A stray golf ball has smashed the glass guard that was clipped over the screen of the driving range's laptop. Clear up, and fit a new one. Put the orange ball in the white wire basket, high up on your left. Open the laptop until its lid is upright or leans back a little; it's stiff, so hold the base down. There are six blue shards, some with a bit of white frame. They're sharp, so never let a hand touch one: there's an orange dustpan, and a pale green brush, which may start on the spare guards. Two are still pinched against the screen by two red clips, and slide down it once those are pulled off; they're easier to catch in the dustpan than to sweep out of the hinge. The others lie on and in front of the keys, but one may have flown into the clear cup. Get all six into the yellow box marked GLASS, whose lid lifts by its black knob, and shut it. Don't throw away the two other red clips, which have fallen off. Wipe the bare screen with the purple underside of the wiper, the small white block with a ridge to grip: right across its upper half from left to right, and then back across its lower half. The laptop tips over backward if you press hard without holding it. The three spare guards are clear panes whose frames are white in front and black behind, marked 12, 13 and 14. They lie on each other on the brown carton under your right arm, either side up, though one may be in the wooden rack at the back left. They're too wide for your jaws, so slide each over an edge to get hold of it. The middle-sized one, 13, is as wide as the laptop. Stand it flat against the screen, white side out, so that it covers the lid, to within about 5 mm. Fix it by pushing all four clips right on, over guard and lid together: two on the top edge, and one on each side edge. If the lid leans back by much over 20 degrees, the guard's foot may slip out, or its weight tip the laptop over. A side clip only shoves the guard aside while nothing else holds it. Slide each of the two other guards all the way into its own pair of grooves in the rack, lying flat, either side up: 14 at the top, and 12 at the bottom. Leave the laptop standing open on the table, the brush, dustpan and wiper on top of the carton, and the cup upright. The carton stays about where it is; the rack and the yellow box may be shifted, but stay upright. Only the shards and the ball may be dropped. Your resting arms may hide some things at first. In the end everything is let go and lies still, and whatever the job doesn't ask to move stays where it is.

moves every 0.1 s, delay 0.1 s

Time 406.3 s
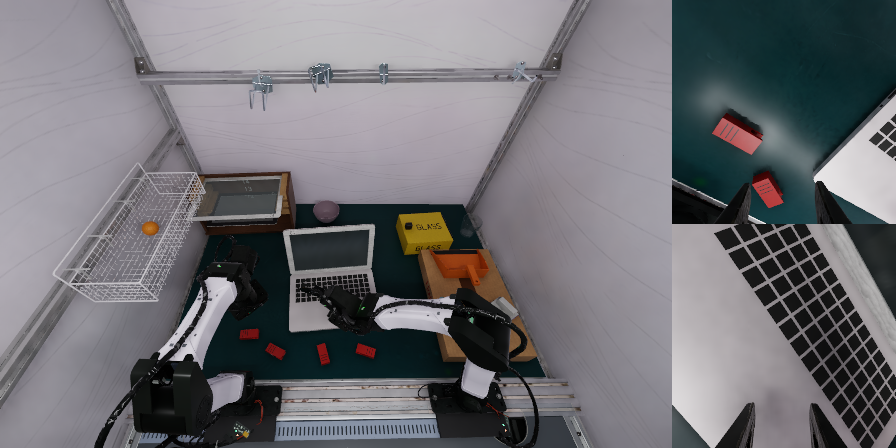C548 R500709343475582551543462582036 L436698338499599513569491572043

R492488466504462481506 L484515486497459496500
R491487466503461482500 L484515486496459497500
R491488466503461482505 L484515486496459497500
R492490466502461482500 L484515486496460498500
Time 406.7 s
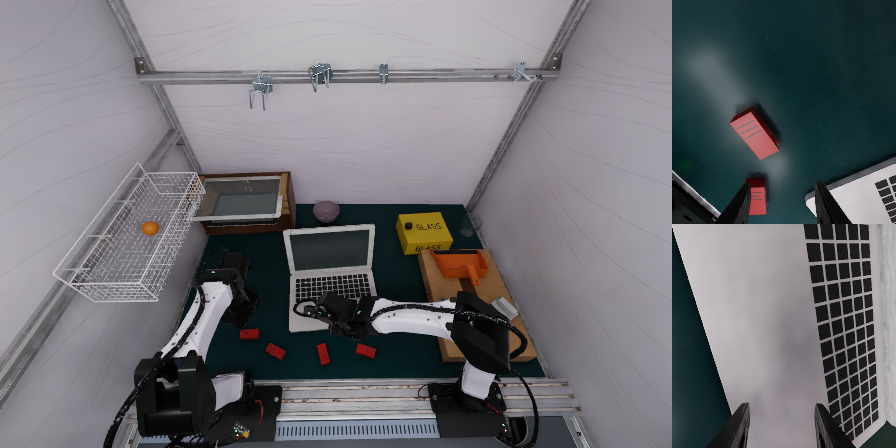C548 R500708338478585547503452588043 L431703334498600508535493593043

R492492465502461481500 L485514485496464498500
R493494464501461481500 L486513486495468498500
R494497464501460481500 L490509489496476499500
R496500464500460480500 L493506491497484499500
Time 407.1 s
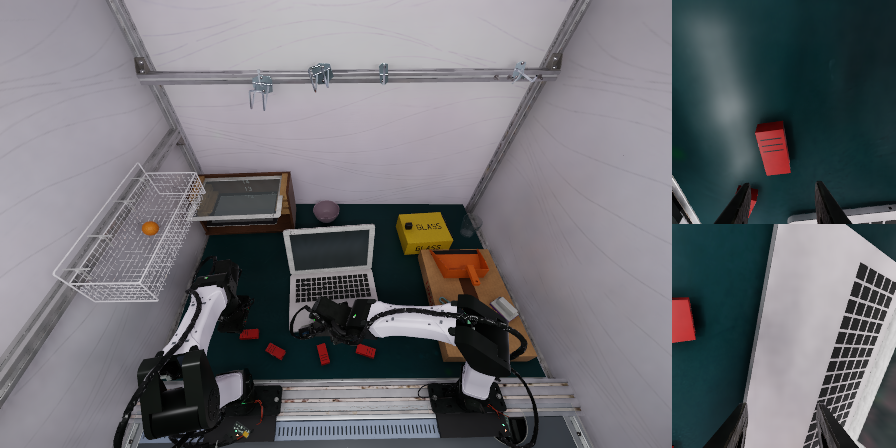C548 R499706332479587544464451580044 L427708331498600503502497600043

R497501464500460480500 L497503493498491499500
R497500464499460480500 L498501494498495500500
R497500463499460480500 L499500495498497500500
R498501463499460480500 L500500495
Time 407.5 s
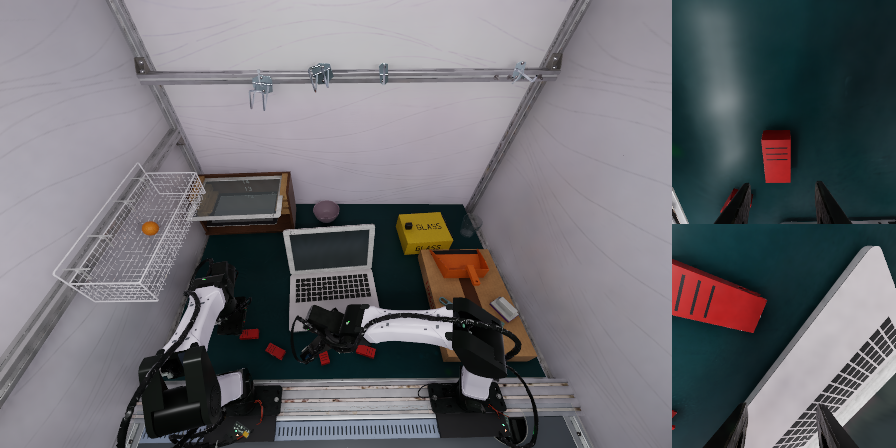C548 R498705327482590540430460559044 L426708330499600503496497600043

R499501463498460480500 L500500495
R500501463498460480500 L500500495
R500501463497460480500 L500500495
R501501463497459481500 L500500495
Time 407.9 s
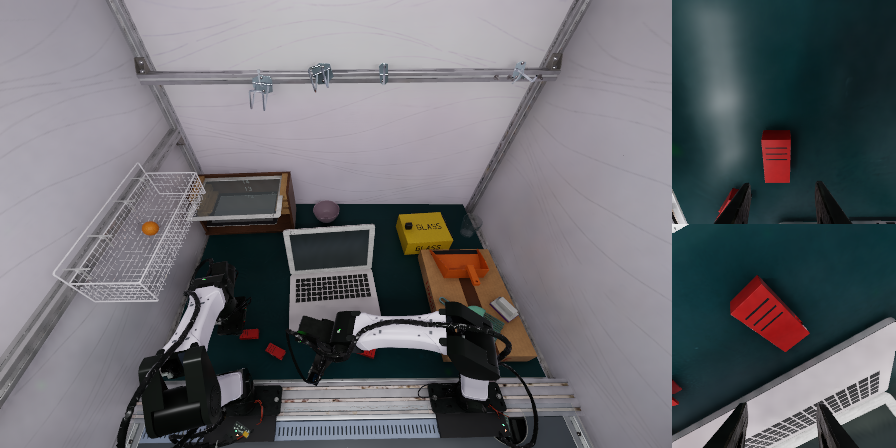C548 R496705321486592537407475528044 L426708330499600503495497600043

R501501462496460481500 L500500495
R502501462496461481500 L500500496
R500501465496465484500 L500500497
R499502467496468486500
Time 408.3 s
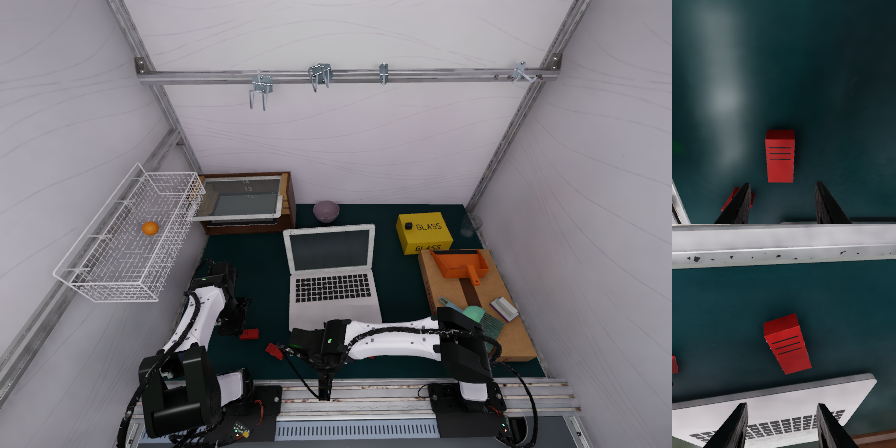C548 R493705315489593534401491493044 L427708329499600502494498600043

R500501474496476490500
R500500479496483493500
R502499482495489495500
R503499483495493497500
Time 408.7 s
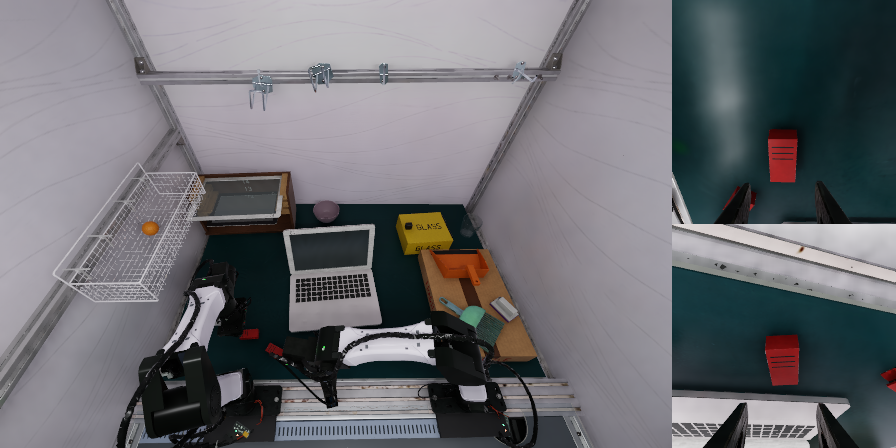C548 R492706313490594533403498476044 L427708329499600501494499600043

R504499483495495497500
R504500483495496497500
R504500483495496498500
R504500483495497498500
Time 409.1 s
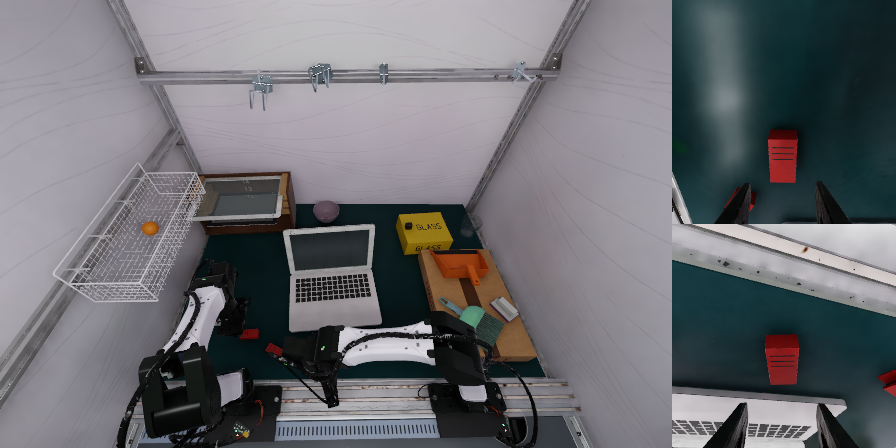C548 R492706313490594532403498474044 L427708329499600501494499600043

R504499485495497498500
R504499490497499499500
R502498496
R501497499
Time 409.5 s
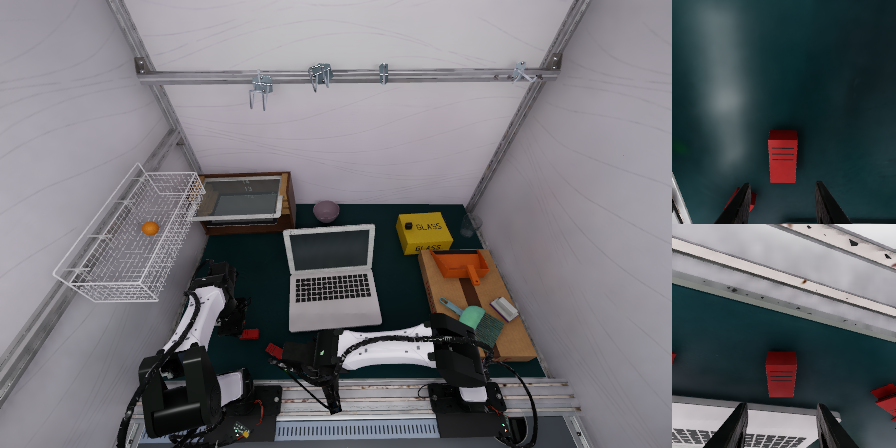C548 R492706309491595528404500471044 L427708329499600501494499600043

R500497500
R500497500
R499497500
R499497501
R500497501
R500497501
R500497501
R500498501
hold
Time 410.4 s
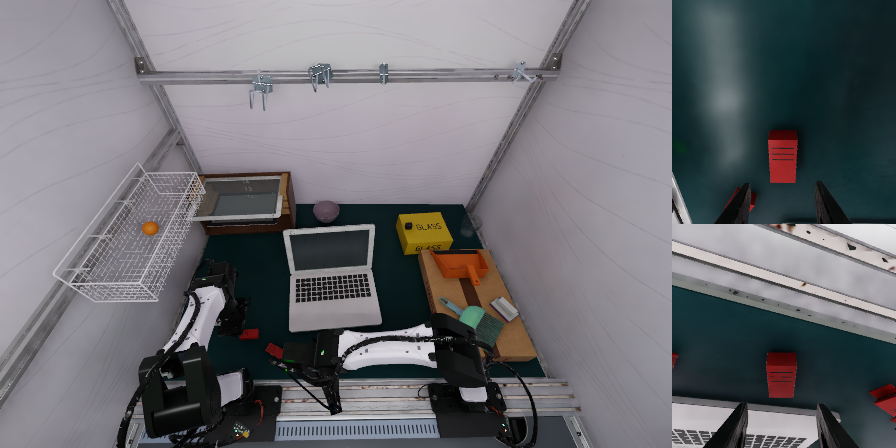C548 R492706309491595528404499472044 L427708329499600501494499600043

hold
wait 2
R496508503500500502500 L498506505503500500500
R493515507500500504500 L497511511505501501500
R494521509500500503500 L497518509504501501500
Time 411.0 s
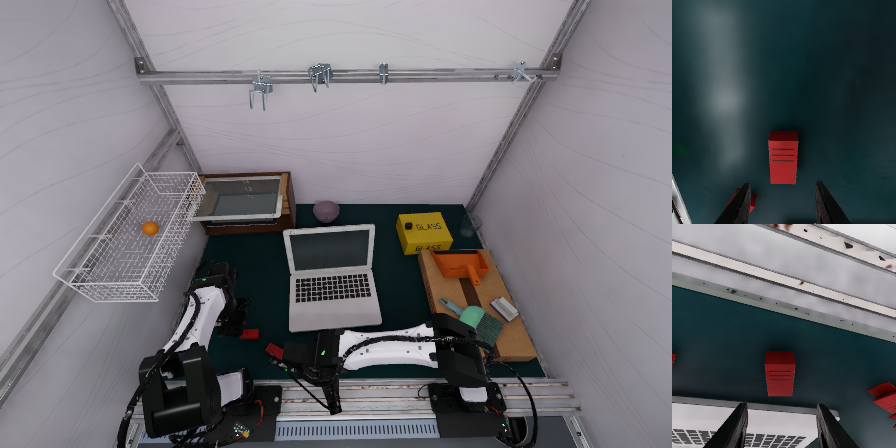C548 R492707309489595528404498472044 L427710329499600501494499600043

R495522509500500501500 L498519508503501501500
R496521509 L498519505
R498521508 L498514505
R501523506499499497500 L498511506
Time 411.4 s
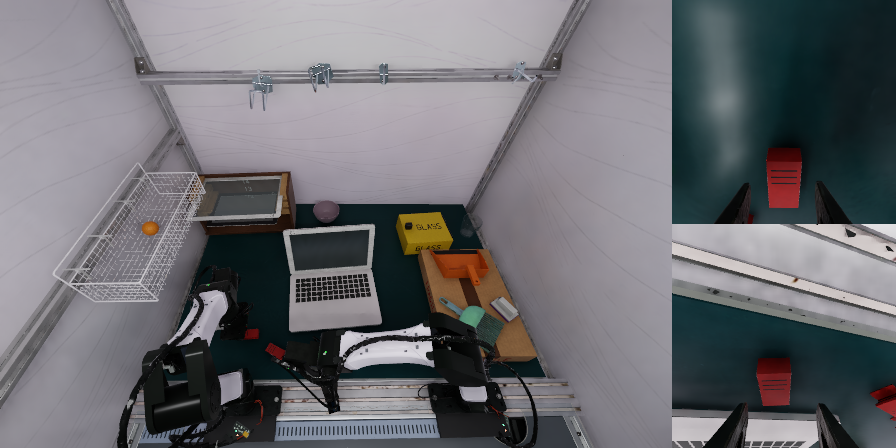C548 R491710311486595529404494473044 L427716328498600502494498600043

R501523504499499496500 L498510506502501500500
R501523504499499495500 L498510504
R502524503499498495500 L499509503500501500500
R503523502499498495500 L499508502500500500500
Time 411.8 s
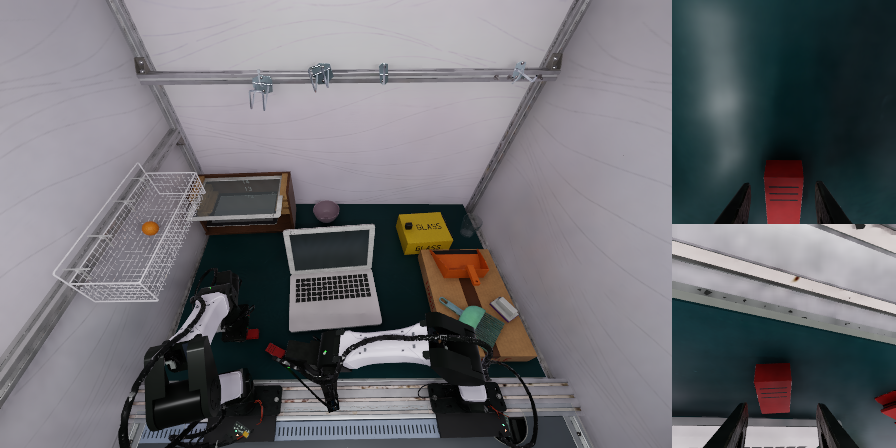C548 R491712311486595529404495472044 L426719328498600502494498600043

R503521501499498495500 L499508501499500500500
R503519501499498495500 L499506501
R503518502499499495500 L499504502
R503517502499499495500 L499502503
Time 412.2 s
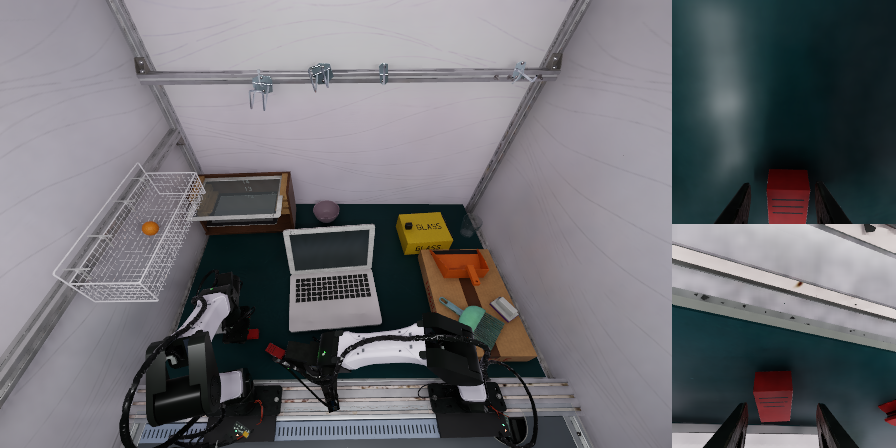C548 R491713311487595529404495472044 L427720328499600500494499600043

R503517502499499495500 L499502503
R503516501499499495500 L499502503
R502513501500499496500 L499502502
R501506501 L499501502
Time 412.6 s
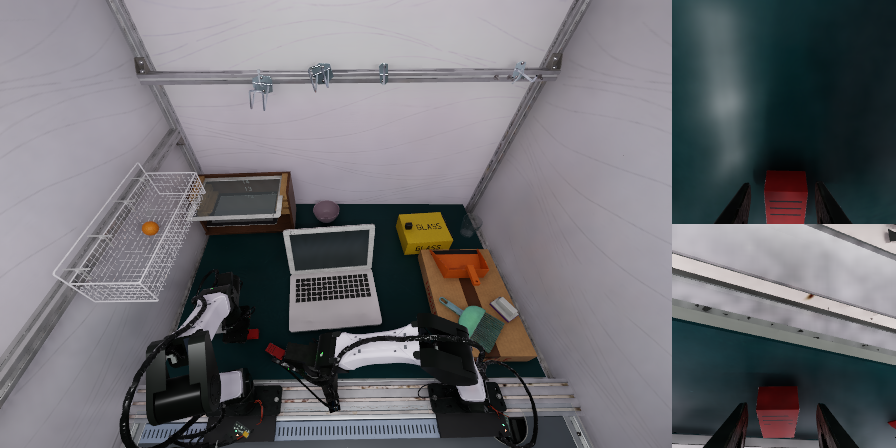C548 R492717311491596528404499471044 L426721328499600501494499600043

hold
R499498501
R499499501
hold
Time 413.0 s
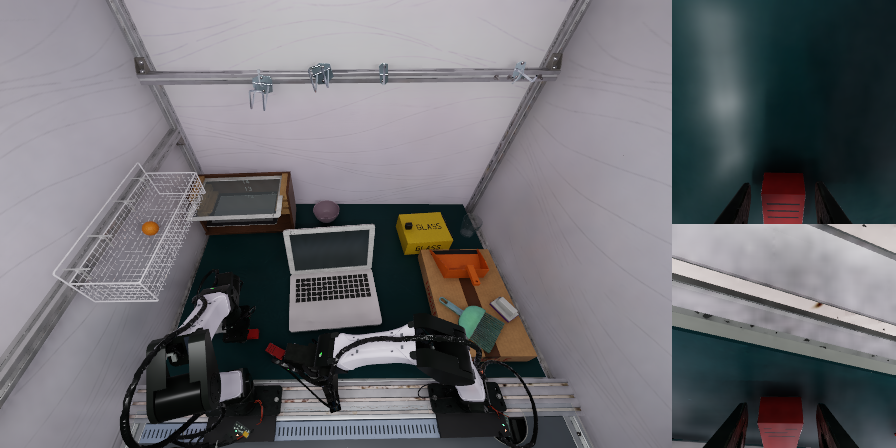C548 R492718311491596528404499471045 L426721329498600501494499600043

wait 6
R499499500500500501460 L500500500500500500460
R499499500500500501460 L500500500500500500460
R499499500500500501475 L500500500500500500474
R500499500500500500475 L500500500500500500474
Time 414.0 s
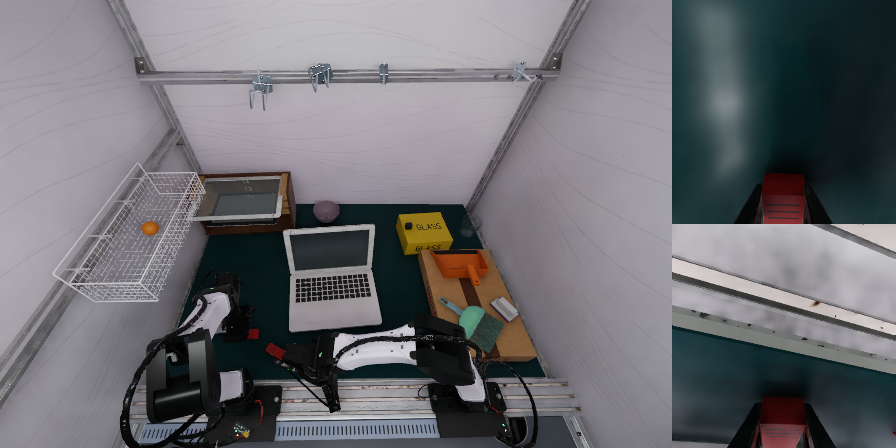C548 R491718312490596528404499471026 L426721329498600501494499600027

R501499500500500500475 L500500500501500500474
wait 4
R503489501500502499490 L500490496498501500490
R506479501501503498490 L500479491496502501490
R505469505501508502490 L499467499499506503490
R503462509502513507490 L497458510505510505490
